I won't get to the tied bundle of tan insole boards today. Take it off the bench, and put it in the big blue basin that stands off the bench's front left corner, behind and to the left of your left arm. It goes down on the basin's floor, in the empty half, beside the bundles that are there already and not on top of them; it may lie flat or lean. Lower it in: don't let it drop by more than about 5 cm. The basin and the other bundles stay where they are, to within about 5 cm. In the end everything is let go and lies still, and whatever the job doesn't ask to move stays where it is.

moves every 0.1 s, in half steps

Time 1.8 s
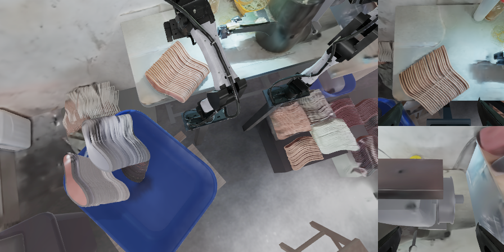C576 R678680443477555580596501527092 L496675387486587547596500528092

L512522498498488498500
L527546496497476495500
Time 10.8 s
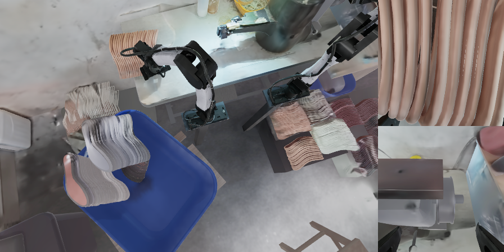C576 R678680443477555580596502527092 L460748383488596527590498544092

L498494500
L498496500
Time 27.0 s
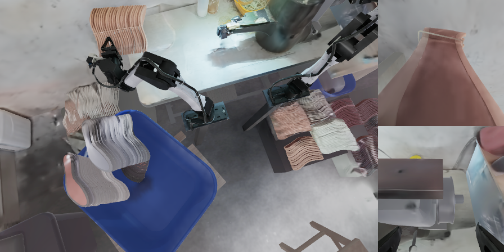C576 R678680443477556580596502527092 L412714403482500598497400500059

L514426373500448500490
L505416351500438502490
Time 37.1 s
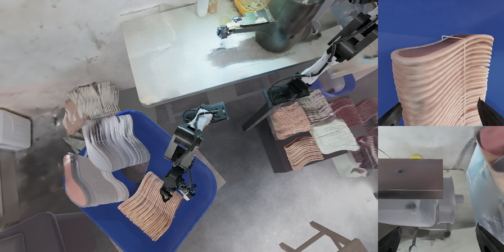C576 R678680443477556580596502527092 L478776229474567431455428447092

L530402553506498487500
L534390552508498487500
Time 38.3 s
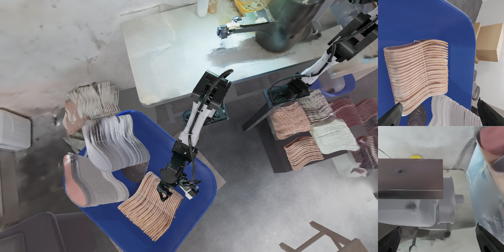C576 R678680443477556580596502527092 L481736234475567430455428447092

L519530521510498487500
L516522517505500491500
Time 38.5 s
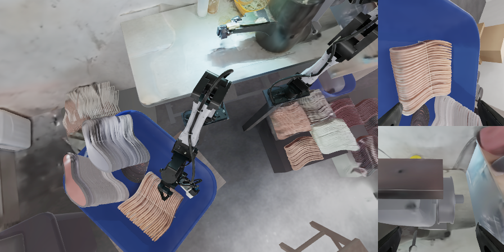C576 R678680443477556580596502527092 L482737234477569431454430446092

L510518514503500492500
L508518513505500495500
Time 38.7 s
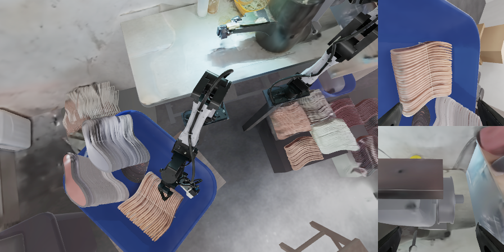C576 R678680443477556580596502527092 L483737234478569431453430446092

L508518515505500497500
L504514513
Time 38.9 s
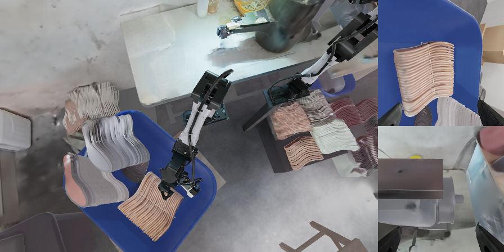C576 R678680443477556580596502527092 L483739235478570432452431445092

L503510509
hold
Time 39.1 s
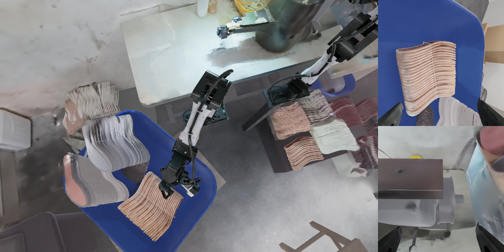C576 R678680443477556580596502527092 L483739236479570432452432445092

hold
hold
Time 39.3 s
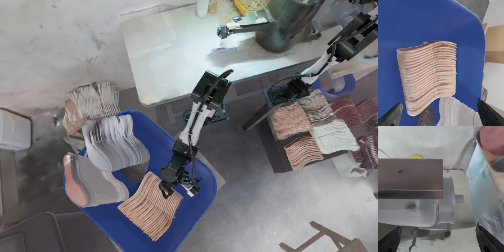C576 R678680443477556580596502527092 L484739236479570432452432444092

hold
hold
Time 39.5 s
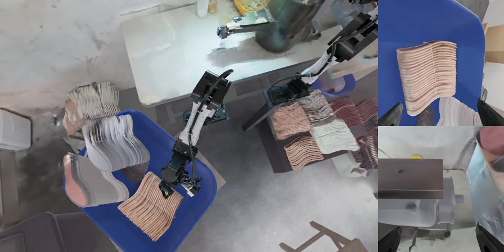C576 R678680443477556580596502527092 L484739236479570432452432445092

hold
hold
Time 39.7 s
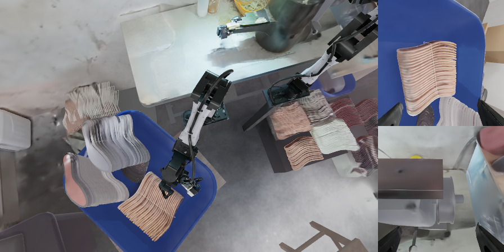C576 R678680443477556580596502527092 L484739236479570432452432444092

hold
hold
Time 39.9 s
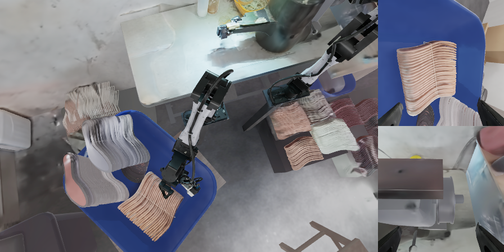C576 R678680443477556580596502527092 L484740236479570432452432444092

hold
hold
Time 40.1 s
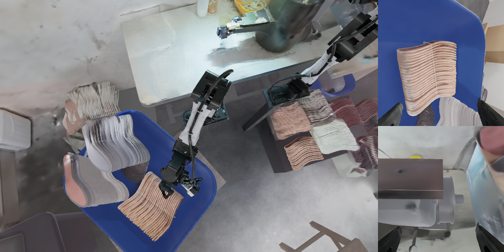C576 R678680443477556580596502527092 L484740236479570432452432444092

hold
hold
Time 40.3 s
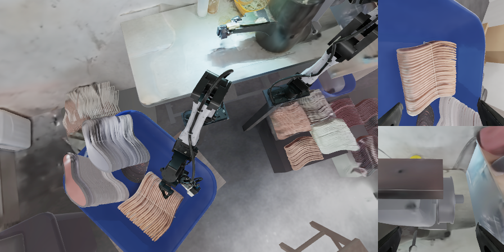C576 R678680443477556580596502527092 L484739236479570432452432445092

done
